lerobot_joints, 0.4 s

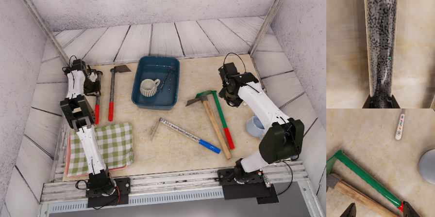R joints 11 89 77 -64 21 53, 327 -303 166, 28 -30 -91, -71 -70 1, 55. L joints 12 149 137 -73 8 11, 512 391 23, 11 -13 -99, 1 -99 13, 22. Camera -127 45 960, 48 -2 -88, -8 -100 -2
{"right_j1.pos": 11.1, "right_j2.pos": 89.5, "right_j3.pos": 76.8, "right_j4.pos": -64.4, "right_j5.pos": 20.6, "right_j6.pos": 53.3, "right_grip.pos": 59, "left_j1.pos": 12.2, "left_j2.pos": 149.1, "left_j3.pos": 137.1, "left_j4.pos": -73.1, "left_j5.pos": 8.4, "left_j6.pos": 10.6, "left_grip.pos": 23}

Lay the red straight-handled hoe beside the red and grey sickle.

{"right_j1.pos": 11.1, "right_j2.pos": 89.5, "right_j3.pos": 76.8, "right_j4.pos": -64.4, "right_j5.pos": 20.6, "right_j6.pos": 53.3, "right_grip.pos": 59, "left_j1.pos": 12.0, "left_j2.pos": 148.0, "left_j3.pos": 135.2, "left_j4.pos": -74.0, "left_j5.pos": 10.9, "left_j6.pos": 10.7, "left_grip.pos": 0}
